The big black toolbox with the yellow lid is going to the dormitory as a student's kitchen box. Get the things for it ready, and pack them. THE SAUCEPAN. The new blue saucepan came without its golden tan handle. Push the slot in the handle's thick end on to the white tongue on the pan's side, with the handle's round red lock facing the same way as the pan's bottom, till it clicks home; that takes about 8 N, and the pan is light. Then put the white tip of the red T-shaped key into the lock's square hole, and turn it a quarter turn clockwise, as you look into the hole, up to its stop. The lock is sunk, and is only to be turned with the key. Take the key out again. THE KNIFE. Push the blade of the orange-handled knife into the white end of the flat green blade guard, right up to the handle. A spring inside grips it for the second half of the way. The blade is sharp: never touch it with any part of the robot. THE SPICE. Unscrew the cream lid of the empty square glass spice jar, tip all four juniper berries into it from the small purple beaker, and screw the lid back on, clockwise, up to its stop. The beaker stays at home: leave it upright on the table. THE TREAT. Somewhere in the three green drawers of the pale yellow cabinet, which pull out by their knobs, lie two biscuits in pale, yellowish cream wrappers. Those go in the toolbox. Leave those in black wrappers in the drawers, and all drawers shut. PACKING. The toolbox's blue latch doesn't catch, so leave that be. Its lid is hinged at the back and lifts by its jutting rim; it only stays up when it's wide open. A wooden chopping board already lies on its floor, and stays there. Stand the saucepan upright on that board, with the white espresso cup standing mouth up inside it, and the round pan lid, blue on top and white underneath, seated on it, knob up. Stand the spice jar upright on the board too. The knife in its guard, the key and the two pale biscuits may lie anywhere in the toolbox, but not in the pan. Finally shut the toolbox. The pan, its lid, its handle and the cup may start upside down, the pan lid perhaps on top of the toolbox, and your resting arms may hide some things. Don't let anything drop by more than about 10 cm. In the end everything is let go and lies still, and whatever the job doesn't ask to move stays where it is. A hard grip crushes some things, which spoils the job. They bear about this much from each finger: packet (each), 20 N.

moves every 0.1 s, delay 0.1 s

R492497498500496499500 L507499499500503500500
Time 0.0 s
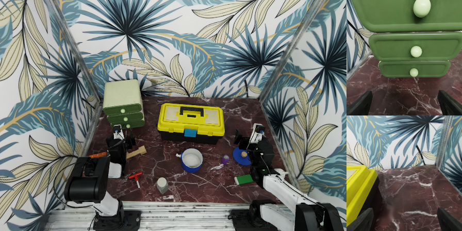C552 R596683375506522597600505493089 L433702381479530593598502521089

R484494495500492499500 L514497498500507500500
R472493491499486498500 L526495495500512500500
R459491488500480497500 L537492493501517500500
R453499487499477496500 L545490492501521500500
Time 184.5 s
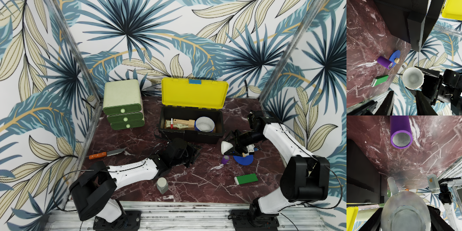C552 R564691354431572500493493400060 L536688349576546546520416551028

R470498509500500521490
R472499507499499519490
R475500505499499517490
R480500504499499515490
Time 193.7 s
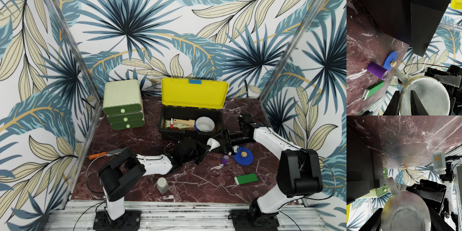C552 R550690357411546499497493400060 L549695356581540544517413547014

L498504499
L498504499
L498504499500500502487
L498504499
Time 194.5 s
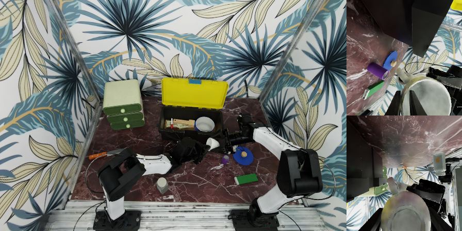C552 R549690358411546499500498400060 L548696356581539543517413547011

R501500498494503500490 L500503498
R501500498494503500490 L500503498
R501501498494503500490 L500503498
R501500498494503500490 L500503498
R501500498494503500490 L500503498
R501500498494503500490 L500502498
R501500498494503500490 L500503498
R501500498494503500490 L500503498
R501500498493503500506 L500502498
R501500498493503500500 L500502498
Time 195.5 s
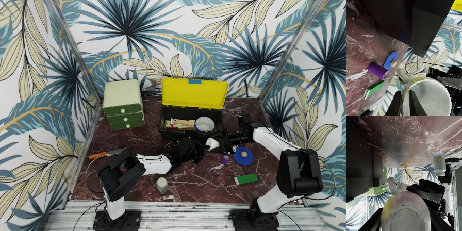C552 R549690358411546499500498400060 L548696356581539543517414547011

R501500498493503500500 L500502498
R501500498493503500500 L500502498
R501500498493503500500 L500502498
R501500498493503500508 L500502498
R501500498493503500500 L500502497
R501500498493503500500 L500502497
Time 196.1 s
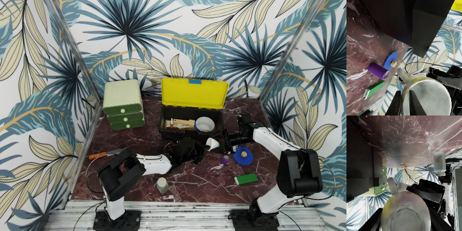C552 R549690358411546499500498400061 L548696356581539543517414547009

R501500498494503500500 L501502496501501502493
R501500499494502500500 L501502496501501502493
R501499499495502500500 L501502496501501502493
R501499499495502500514 L501502496
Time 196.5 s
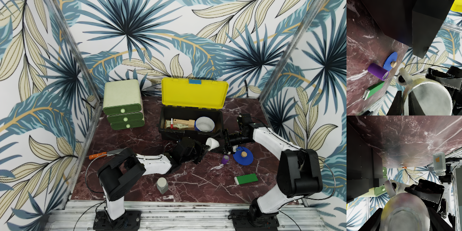C552 R549690358411546499499497400061 L548696356581539544516414547008

R501499499495502500500 L501502496
R501499499497501500495 L501502497
R501499500500500500487
R501499502502500500492 L499501501
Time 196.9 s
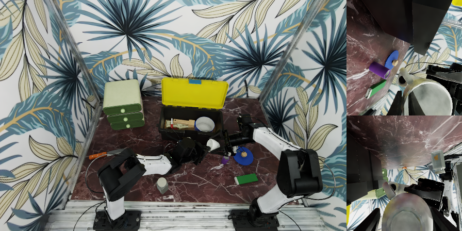C552 R549690356411546498497490401066 L549696355582539542519413545008

R501499505504500500500
R501499505504500500500
R501499504504500500500
R501499504504500500522
R501499504503500500522
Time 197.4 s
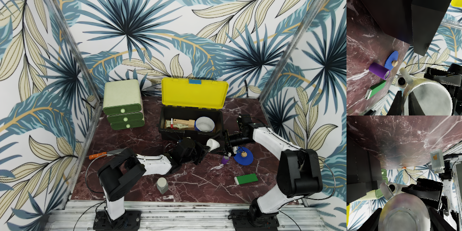C552 R549690356411546498497490401068 L549696355581540543519413545008

R500499501502499500512 L499501502
R499500498 L498498505
R499500498 L498498505
L498498505
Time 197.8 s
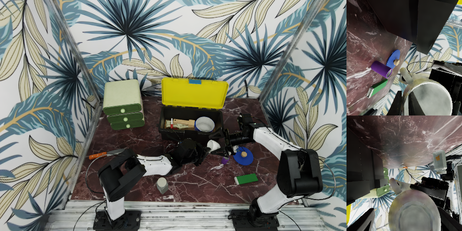C552 R549690358411546500497493400084 L549697354581541542520413546008

R506496498 L498498505
R513493498 L498498505
R519491497 L498497505
R521494495496500499500 L499497504
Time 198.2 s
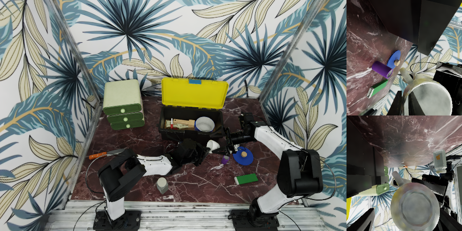C552 R551687359411546501497496400084 L549698354581542542520414547008

R517499490494499499500 L500494504
R513503485491498499500 L500492506502499498493
R508506482489498500500 L500492506503499498493
R507506483489498500500 L501492505503499498493
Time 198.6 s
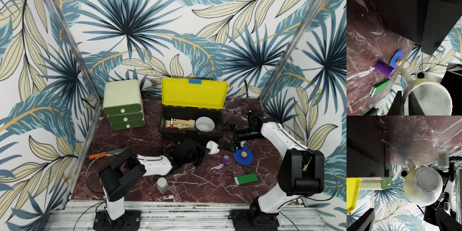C552 R557683362411546505495502400084 L549698353581543541521415548007

R506506484489498500500 L501492504503499498493
R506505485490498500500 L501492504502499498493
R506504485490499500500 L501493504502499498493
R506504485490499500500 L501494503
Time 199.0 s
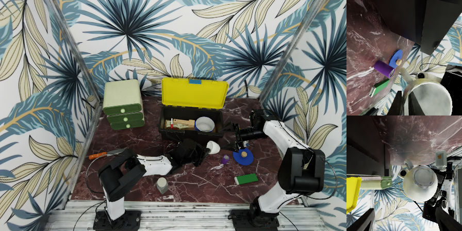C552 R560682361411546504496501400084 L549698354581543541521415548007

R504506485489499500500 L501494503
R501507486489498500500 L501496503
R499509486489498500500 L501497502
R498509486489499500500 L500498501
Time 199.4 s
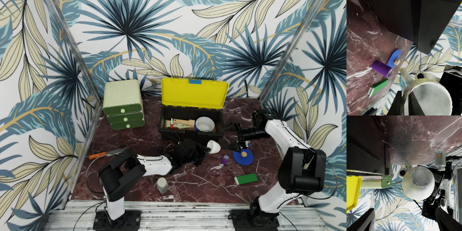C552 R562681361411546504496501400084 L549697354581541541520414547007

R499508486490499500500 L500499501
R499508487490499500500
R499508488490499500500
R499507490492500500500
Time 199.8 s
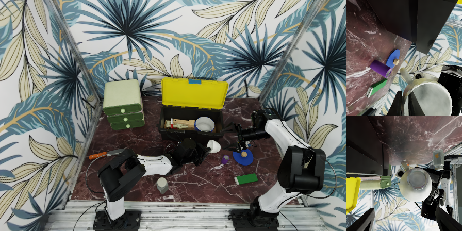C552 R561682360411546502497498400084 L549697354581541541520414547007

R499505492495500499500
R499504494497500499500
R500502497
hold
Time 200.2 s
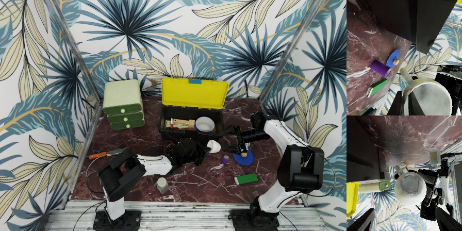C552 R561683358411546499497493400084 L549697354581541541519414546007

hold
hold
hold
hold
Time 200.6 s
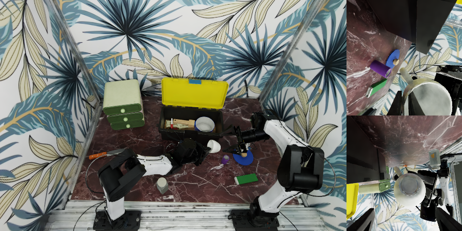C552 R562684358411546499497492400084 L549697354581541541519414546007

hold
hold
R502501500502498497465 L496493502503501503493
R505503500504497494465 L492486503505501506493
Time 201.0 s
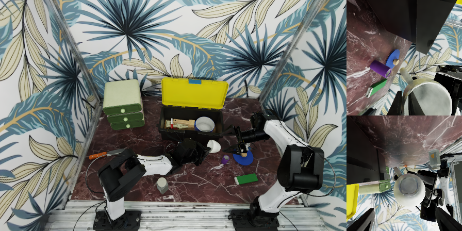C552 R562684357412547499497492400076 L549697354581541542520414546007

R510506499506494488482 L486475507510502510493
R513508500509492484500 L483467510514504514493
R516508500511490480500 L482468514517505518493
R518510501512489478500 L482475516517506522493
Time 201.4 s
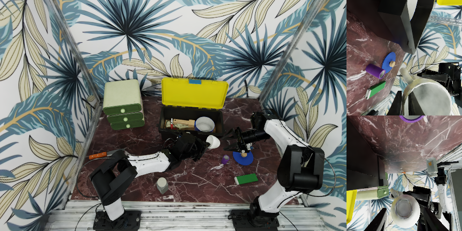C552 R564687357417556497500495400050 L547687358579541545526411536007

R520510500513488476500 L483487517516507525493
R520510500513487476500 L483495518515508527493
R520510500513486475500 L485499519514508527493
R521510502514486475500 L487502521514509528494
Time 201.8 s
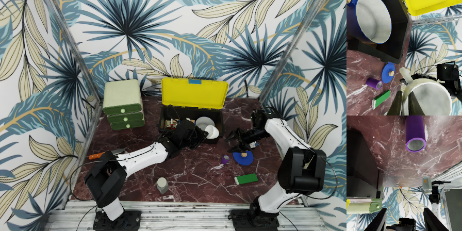C552 R570691356431573495509502400050 L543675366574546549544412517007

R521511503514486475500 L491508523513510528494
R522511505515487475500 L494517526512510530493
R523512506515487474500 L496525528511511530494
R523514505514487474500 L497527529511511530494
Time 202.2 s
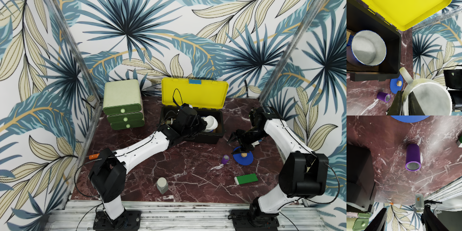C552 R575694355450587496523509403050 L542668376567552553562421498007

R524514506514487474500 L499529531510512530494
R524514507514487474500 L501529533510512529494
R525513508514487474500 L504532535509513529494
R525512509514487473500 L505537535508513528494
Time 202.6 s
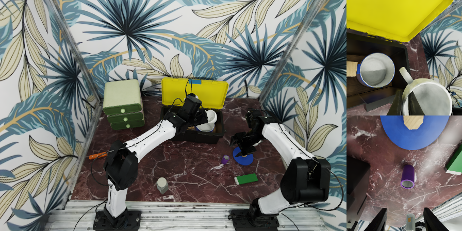C552 R580698353471596500536511407050 L543670388559559555577440481007

R520507511512490480500 L502535521504510522494
R520507512512490480500 L501536515502508519494
R521507512513490478500 L502535513501507518494
R522509511514488475500 L503527511500505513494
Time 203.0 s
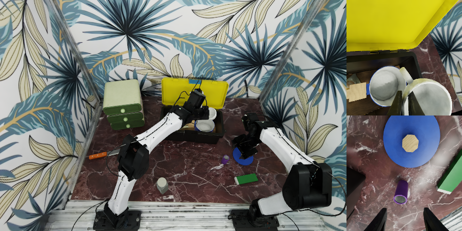C552 R585702353490599506547510412050 L546674397553564555585457469007

R523508511515488474500 L500526506498503510494
R524506514515488474500 L495525498496502508494
R523504515515489475500 L496521498496501506494
R519501517513491480500 L498519499497500504494
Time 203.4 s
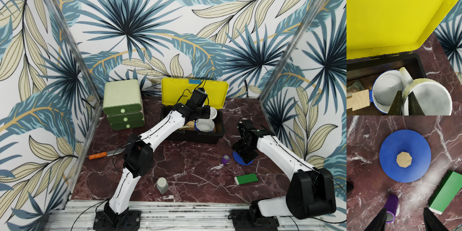C552 R590707351510598514558505419050 L547676400551567554586463465007

R517499517513492483500 L499518499497500503494
R515497517512493484500 L499516499497500503494
R513498515511493485500 L499515499497500503494
R511497514510493486500 L499511499498500502494
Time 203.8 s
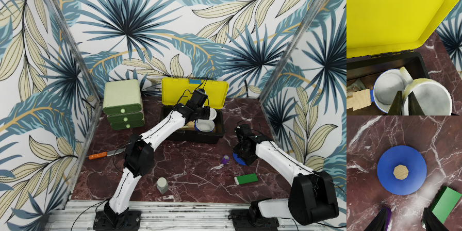C552 R594709351523595522565502424050 L546679399550568553587464465007

R511497514510494487500 L499505499
R511497514510494486500
R509495514509495489500 L500498500
R506494514508496491500 L500498500
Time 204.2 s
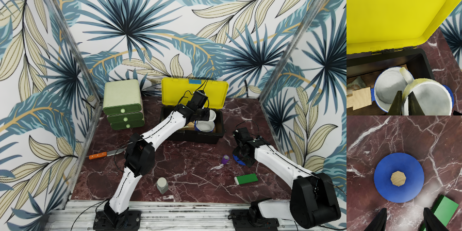C552 R597711351531591527569498427050 L546681399549570552587465466007

R504492514507498494500
R503492512507498495500
R502493511506498496500
R502494510505498497500 L500498500
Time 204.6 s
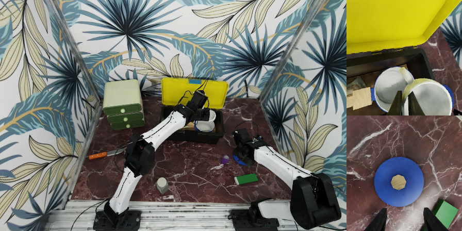C552 R598710353534589530570498428050 L546682399548570552587465466007

R501495509504499497500 L500497500
R501496506503499498500 L500496500
R501498504 L500495501
R500499502 L501494501
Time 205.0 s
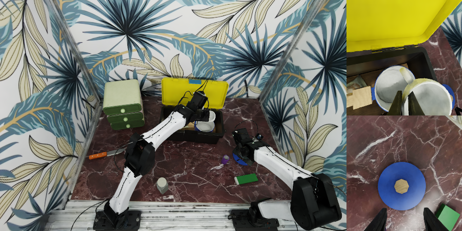C552 R598709355536587534571498429050 L546682399548571552587465466007

L501494501
L500494500
L500495500
L500495500
L500495500
L500496500
L500496500
L500496500
L500496500
L500496500
L500496500
L500496500
L500496500
L500497500
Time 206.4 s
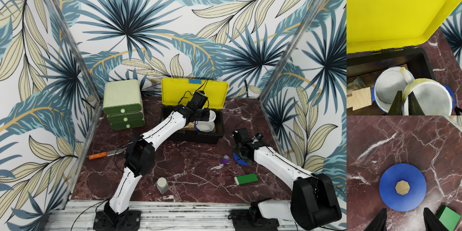C552 R598709355536586535571499430050 L546682399548570552587465466007

L500497500
hold
hold
hold
hold
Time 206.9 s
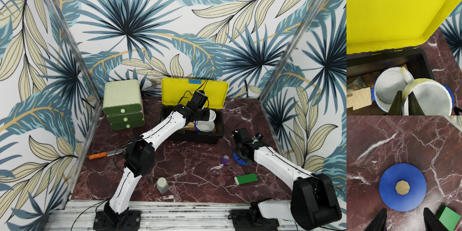C552 R598709355536586535571499430050 L546681399549570552587465466007

hold
hold
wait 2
R501505503 L500507500498500503494
R503510506 L499512501497499505494
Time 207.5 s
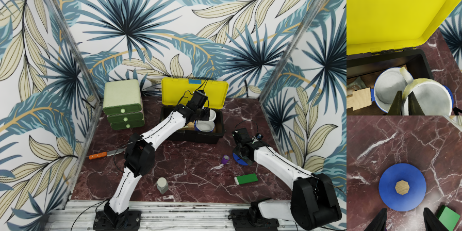C552 R598709355536586535571499430050 L546681399549570553587465466007

R506519510 L500524502496499509494
R508527514 L500545501493498513494
R511531517499499501500 L500567500490498518494
R510530520 L499581498487498521494
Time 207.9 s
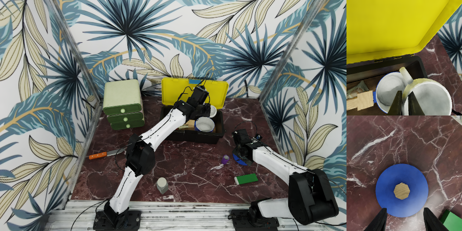C552 R600714356537587533571497429050 L546676402547569556588467467007

R508524520502498502500 L498581496488499520494
R507521518503498501500 L499575492489500518494
R505515514503499501500 L500567490491500515494
R504512512 L502560492493501513494
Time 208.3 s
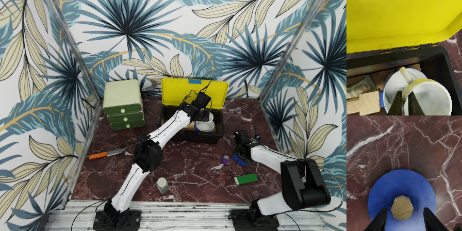C552 R602722360536587533571497430050 L545691403535579551593477472007

R503508509 L503555492494501510494
R502506506 L502551493494501509494
R502505504 L502547493495501507494
R502505503 L503547492495501507494
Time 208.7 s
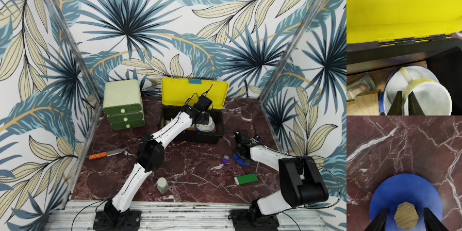C552 R603723362535587535571499430050 L545697403531581550594481473007

R502506502 L503545492495501506494
R502506502 L503541492495502506494
R502505502499499500460 L504539493496502506494
R502503501500499500460 L504538492496502506494
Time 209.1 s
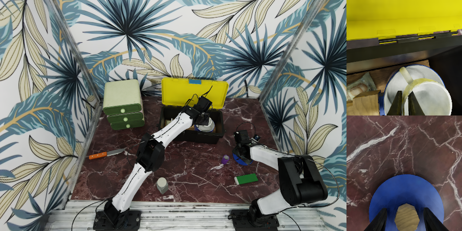C552 R603724362535587535571499430041 L544699403530582549595482474007

R501501500500500500469 L503538492495502506494
R500501500500500500471 L504538492495502506494
R500501500500500500471 L503536492495501505494
R501501500500500500471 L501526494496501504494
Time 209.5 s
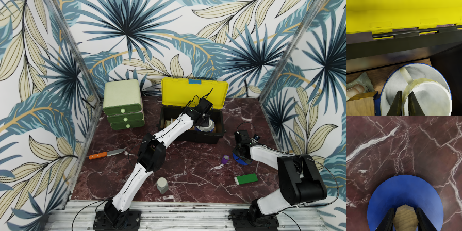C552 R603724362535587535572499431030 L545704402528583548595483473007

R500496500 L498511498
R500491499 L497501500
R500486499 L497501500
R500482499 L496501500
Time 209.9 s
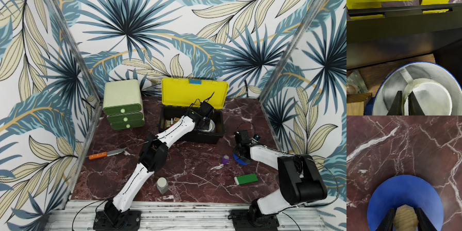C552 R603724362535587535572499431030 L546708401527584546595484472007

R500479499 L496501500
R500477502 L497501499
R500477506 L497501499
R500477507503501500490 L498501498
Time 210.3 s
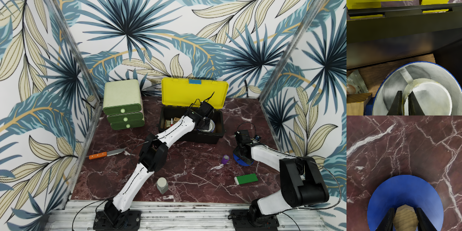C552 R603722360535588532572497431030 L546708401527584546595484472007

R499477507503501500490 L498501498
R499476507504500500490 L498501498
R499477507504500500490 L498501499
R499479506504500500490 L498501499
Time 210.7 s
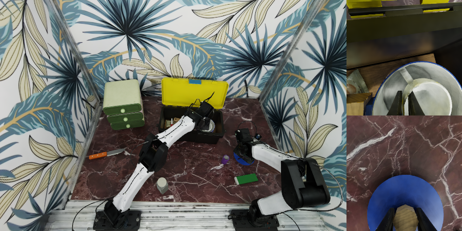C552 R603720360535588532572496431030 L546709401527585546595485472007

R499482507504500500490 L500501498
R499483507504500500490 L501500499
R499483507504500500490
R499483507504500500490
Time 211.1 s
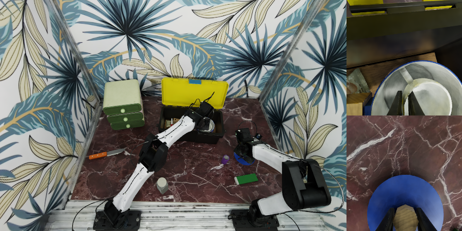C552 R603719360535588532572496431030 L546709401526585545595485472007

R499485507504500500490
R499491504
R500498501
hold
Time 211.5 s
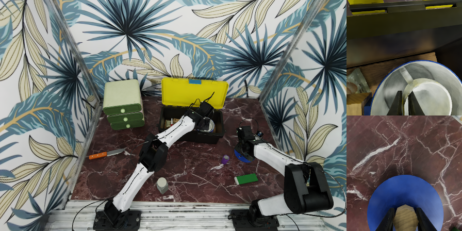C552 R603715362534587535572499431030 L546709401526585545595485472007

hold
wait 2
R502489504500499500490 L501500500500500499514
R503479507500496500490 L501500500500500499509
R502466512500493500490 L500496500500500499506
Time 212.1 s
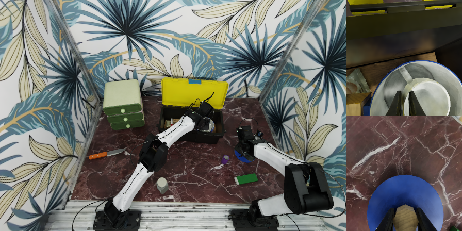C552 R603714362535587535572499431030 L546709401527585545595485472013

R500460514500490500490 L499494499
R498462512499489500490 L499492499
R491458515498484500490 L499480499501500498500
R485454519496480500490 L500468500503500495500
